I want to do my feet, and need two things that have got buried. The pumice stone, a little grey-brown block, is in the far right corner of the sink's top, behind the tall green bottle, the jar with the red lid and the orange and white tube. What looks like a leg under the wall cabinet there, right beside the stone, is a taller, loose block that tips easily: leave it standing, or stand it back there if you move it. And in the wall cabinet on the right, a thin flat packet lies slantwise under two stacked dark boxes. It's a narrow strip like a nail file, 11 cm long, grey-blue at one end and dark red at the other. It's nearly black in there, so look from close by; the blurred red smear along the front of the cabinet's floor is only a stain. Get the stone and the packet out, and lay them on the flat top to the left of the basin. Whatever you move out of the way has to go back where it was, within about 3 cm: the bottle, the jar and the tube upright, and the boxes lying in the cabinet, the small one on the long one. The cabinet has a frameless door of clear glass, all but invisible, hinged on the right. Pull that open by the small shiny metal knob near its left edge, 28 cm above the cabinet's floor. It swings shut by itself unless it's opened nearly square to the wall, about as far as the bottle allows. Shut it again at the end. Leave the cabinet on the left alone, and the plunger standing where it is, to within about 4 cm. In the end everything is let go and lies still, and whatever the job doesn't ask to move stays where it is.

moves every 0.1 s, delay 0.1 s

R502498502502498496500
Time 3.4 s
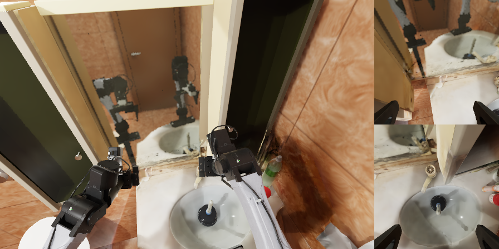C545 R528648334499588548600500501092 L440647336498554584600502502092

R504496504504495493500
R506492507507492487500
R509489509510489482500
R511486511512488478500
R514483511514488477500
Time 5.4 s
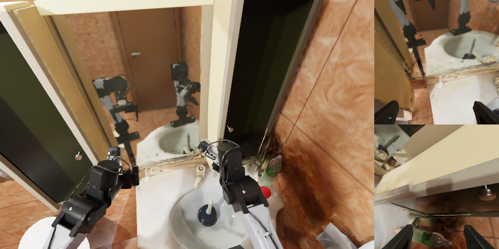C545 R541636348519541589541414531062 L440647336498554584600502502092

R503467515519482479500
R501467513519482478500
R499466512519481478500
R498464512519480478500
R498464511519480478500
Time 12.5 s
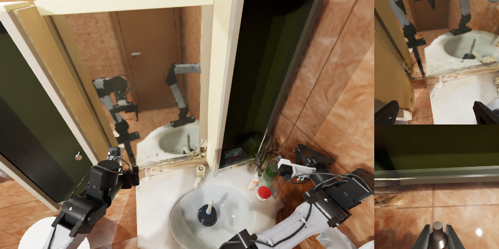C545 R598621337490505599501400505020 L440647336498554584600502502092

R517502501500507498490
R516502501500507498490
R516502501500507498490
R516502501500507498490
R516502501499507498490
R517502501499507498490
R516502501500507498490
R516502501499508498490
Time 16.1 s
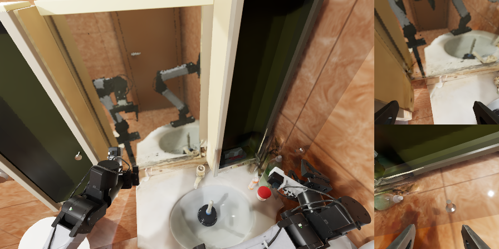C545 R588625321521512597533406505058 L440647336498554584600502502092

R485530507497519533500
R489532508496521533500
R493533510496522532500
R497532510495523531500
R501532510495524529500
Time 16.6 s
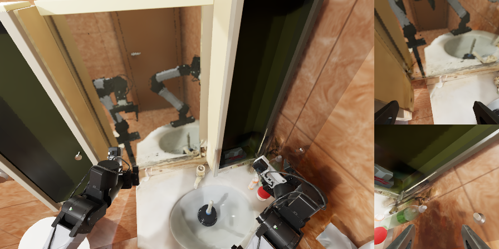C545 R577631327529524593562421501058 L440647336498554584600502502092

R503532511495526529500
R504530513495526528500
R505526513496526527500
R505520512497526525505
R503512513499525523505
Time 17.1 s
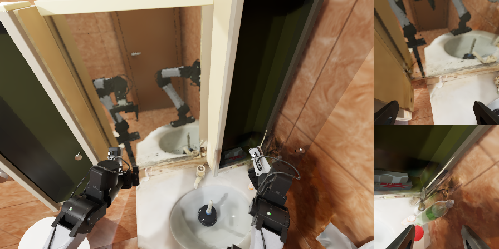C545 R575645335537545581584447491060 L440647336498554584600502502092

R501509514500524522500
R499510514500524522500
R498510515501523522500
R496511516501523522500
R495513516500522522500
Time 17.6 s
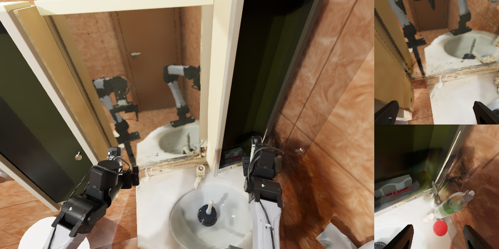C545 R573652344541560568591472470062 L440647336498554584600502502092

R494513517500522522500
R493513517500521522500
R492514517499521522500
R491515517499520522500
R490515518498520522500
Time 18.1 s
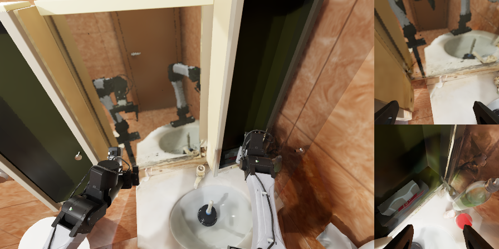C545 R571658353538573557585496448062 L440647336498554584600502502092

R488517518498520523500
R486517519497519523500
R482519520497518524500
R479520520497517525500
R477521520497517525500
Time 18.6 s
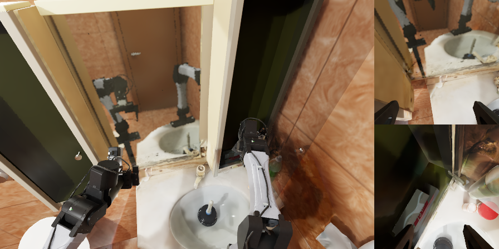C545 R569664363531583546568515428062 L440647336498554584600502502092

R475521519496517525500
R479515512496512519500
R480514510496510518500
R481513507496509517500
R482513509496509516500
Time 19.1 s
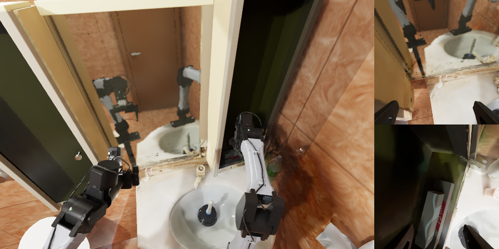C545 R564669371520589541548527417062 L440647336498554584600502502092

R484513506496506513500
R486512504495505512500
R488510503495504511500
R490509504496504511500
R490511503495503511500
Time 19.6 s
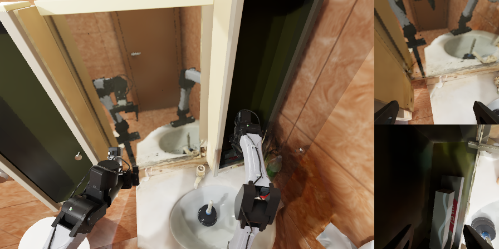C545 R562672375513591539537532413062 L440647336498554584600502502092

R490511502495503511500
R492511503495504511500
R494509500495503509500
R495508497495501507500
R494506495496500505500
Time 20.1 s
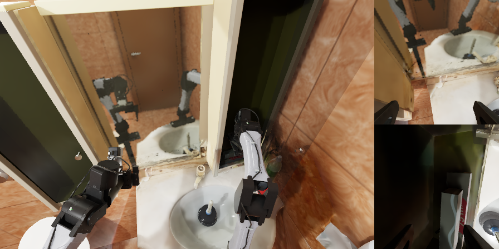C545 R561674378508593537530533411062 L440647336498554584600502502092

R494506495496499504500
R495505495496499503500
R495505495496499503500
R496505496496499503500
R497504497497499502500
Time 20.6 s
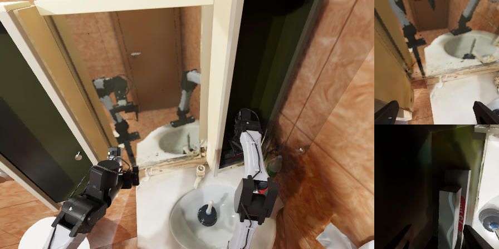C545 R560675377505593535529532410062 L440647336498554584600502502092

R498503498
hold
hold
hold
hold
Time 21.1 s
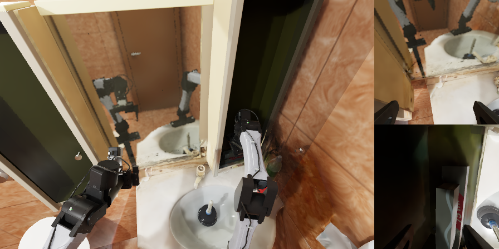C545 R560675376504594533529531409062 L440647336498554584600502502092

R499507500499499499500
R498514499497498499500
R498524498495498498500
R497535497493497498500
R498539498493498497500
R500536502495498497500
R501528504498498496500
R501522505499498495500
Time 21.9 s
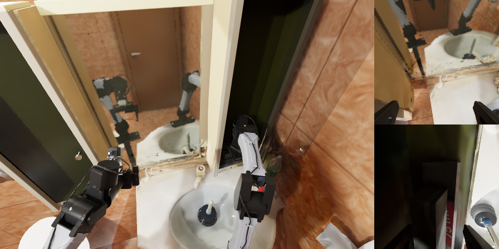C545 R559687373502597524529523407062 L440647336498554584600502502092

R501516504500498495495
R501511505500498495495
R501509504500498495490
R501508503500498495490
R501508503500498495490
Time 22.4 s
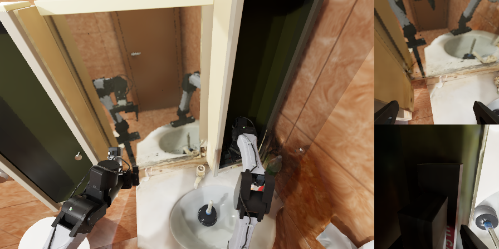C545 R559689374503597524529523407050 L440647336498554584600502502092

R501508502500498496490
R500506502500498496490
R500504502500499498490
R500503502500499499490
R500503501500499500490
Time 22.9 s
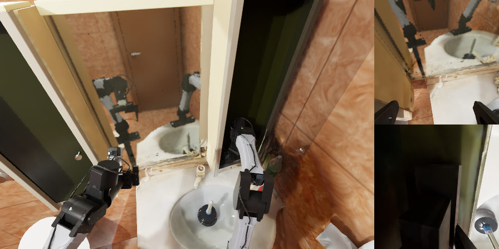C545 R559690374506597524531521407035 L440647336498554584600502502092

R500502501500500500490
R500502501500500500495
R500502501500500500495
R500502500500500500495
R500499499500500500505
